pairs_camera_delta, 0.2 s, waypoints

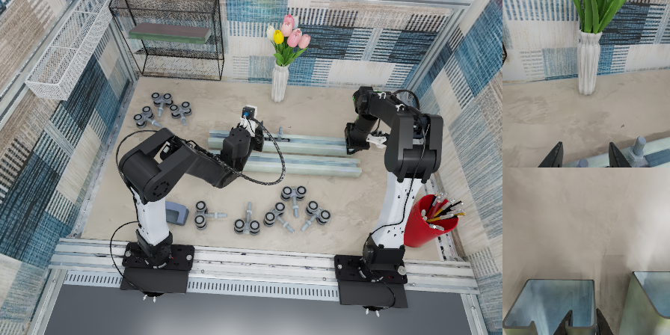R 350 -63 1027, -2 52 86, -6 85 -52, 17. L 15 -143 927, 33 -71 62, 94 27 -20, 35. Camera 877, 2 -51 -86

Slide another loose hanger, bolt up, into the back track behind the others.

R: position x=+0 y=+2 z=+5 rotation rx=-0.3 ry=-0.1 rz=+0.0 grip=-11 | L: position x=-8 y=+56 z=+0 rotation rx=-14.6 ry=-0.9 rz=+7.6 grip=+2
